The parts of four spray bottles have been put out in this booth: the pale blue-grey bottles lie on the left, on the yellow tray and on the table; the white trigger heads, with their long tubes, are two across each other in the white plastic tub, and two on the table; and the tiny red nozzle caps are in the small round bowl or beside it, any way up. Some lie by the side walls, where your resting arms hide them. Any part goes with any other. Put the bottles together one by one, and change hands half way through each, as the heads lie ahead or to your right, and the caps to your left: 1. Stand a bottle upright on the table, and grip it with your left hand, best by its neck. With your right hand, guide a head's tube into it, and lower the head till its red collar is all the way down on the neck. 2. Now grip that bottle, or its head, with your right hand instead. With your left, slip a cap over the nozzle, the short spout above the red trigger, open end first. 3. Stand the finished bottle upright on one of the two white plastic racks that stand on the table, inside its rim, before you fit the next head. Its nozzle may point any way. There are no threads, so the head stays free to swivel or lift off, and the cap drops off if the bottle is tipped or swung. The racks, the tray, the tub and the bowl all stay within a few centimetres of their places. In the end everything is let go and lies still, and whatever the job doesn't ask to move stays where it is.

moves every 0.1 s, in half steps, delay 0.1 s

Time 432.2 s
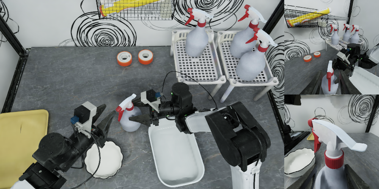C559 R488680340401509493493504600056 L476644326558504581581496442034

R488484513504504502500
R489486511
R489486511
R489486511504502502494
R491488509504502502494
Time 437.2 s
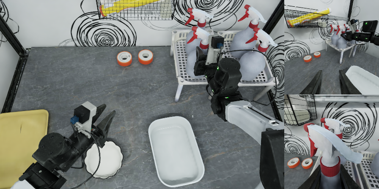C559 R553649389482510598598501518034 L476644326558504581581496442034

R514506498
R515506496
R515506496
R514506498
R512506499
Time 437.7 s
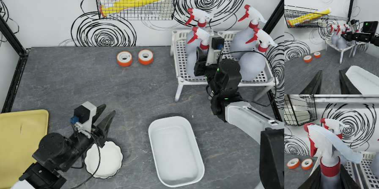C559 R554650389483509598598501517034 L476644326558504581581496442034

R510506499
R504506498
R502506498
R500506500
R500504500
R500504500
R500504500
R500504500
R500504500
R500504500
R500504500
R500504500
R500504500
R500504500
R500504500
R500504500
R500504500
R500504500
R500502500
R500498500
R500498500498500500540
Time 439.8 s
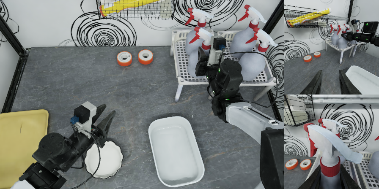C559 R555650389484509598599501516034 L476644326558504581581496442034

R500498500498500500540
R498490500502500500540
R496472502510498501518
R496464502514498502509
R496462502514498502500
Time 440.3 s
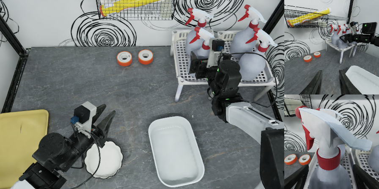C559 R556654388485516598599501515089 L476644326558504581581496442034

R496464502514498502500
R496466502512498501500
R496464500510498501500
R496462496506498501500
R497464490
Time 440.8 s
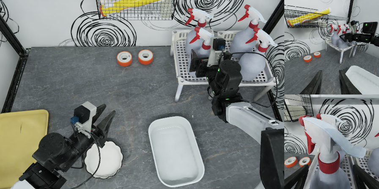C559 R556652389485512598599501515089 L476644326558504581581496442034

R500466486
R501470470
R505478454
R508488430
R509498422492498499500
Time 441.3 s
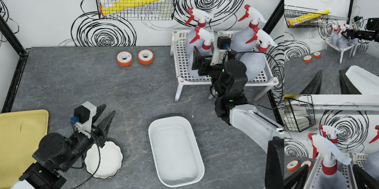C559 R557642381485506599599500515089 L476644326558504581581496442034

R507508436490498499500
R506516446490498499500
R503526454488498499500
R503532454488498499500
R503528460490498499500
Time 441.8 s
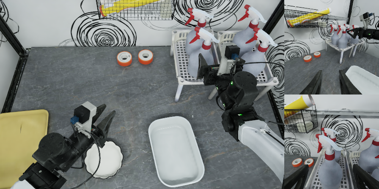C559 R558640372485506599599500515089 L476644326558504581581496442034

R502524466490498499500
R501524472490498499500
R501524476490498499500
R499526476490498499500
R499528476490498499500
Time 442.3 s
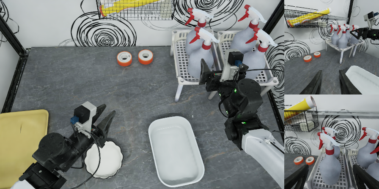C559 R559639367485505599599500515089 L476644326558504581581496442034

R500528478490498499500
R498528484490498499500
R497526490490498499500
R497528492490498499500
R497528492488498499500
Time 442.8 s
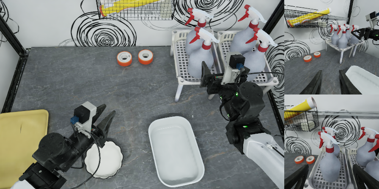C559 R559639365485505599599500515089 L476644326558504581581496442034

R497528492490498499500
R497526492490498499500
R497522494492498499500
R496516498494498499500
R498508498
hold
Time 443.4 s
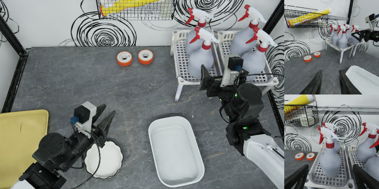C559 R559643364485510598599500515089 L476644326558504581581496442034

hold
hold
hold
hold
hold
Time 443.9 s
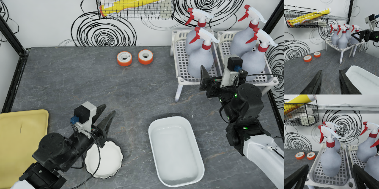C559 R559643364484510598599500516089 L476644326558504581581496442034

hold
hold
hold
hold
hold
